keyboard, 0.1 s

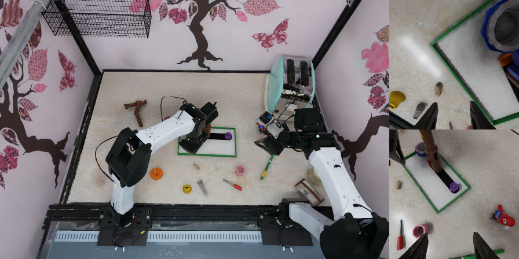R 255 740 378, -51 75 43, 65 0 76, 56. L 0 834 378, 1 100 -1, 60 0 80, 40. Camera 918, 0 87 49, 100 0 0

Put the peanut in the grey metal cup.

L> d2 f2 s8 x1
